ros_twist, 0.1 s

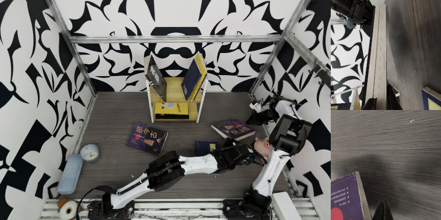R 442 -438 54, 22 41 -88, 4 -91 -41, 0. L 299 -281 113, 84 -40 -36, -32 18 -93, 9. Camera -120 67 891, 62 -1 -78, -1 -100 0

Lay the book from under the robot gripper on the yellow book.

right_twist: {linear: {x: 0.000, y: 0.000, z: 0.000}, angular: {x: 0.00, y: 0.00, z: 0.00}}
right_gripper: {position: 0.000}
left_twist: {linear: {x: 0.000, y: 0.000, z: 0.000}, angular: {x: 0.00, y: 0.00, z: 0.00}}
left_gripper: {position: 0.000}
